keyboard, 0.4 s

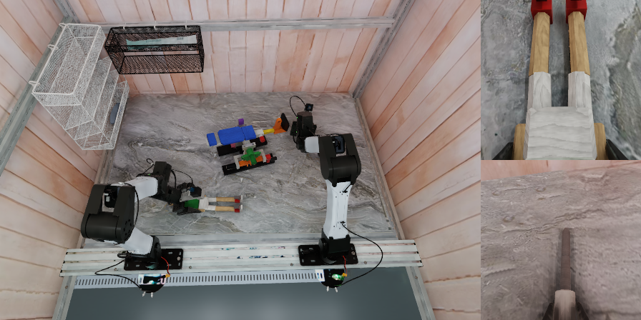R 274 951 722, 17 55 82, 98 2 -22, 16. L -171 949 344, 74 67 -2, -4 2 -100, 66. Camera 966, -1 87 49, 100 1 0

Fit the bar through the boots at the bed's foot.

R> a4 r10 s13 k2 x16 L> a3 r20 w3 i1 e1 l1 x42
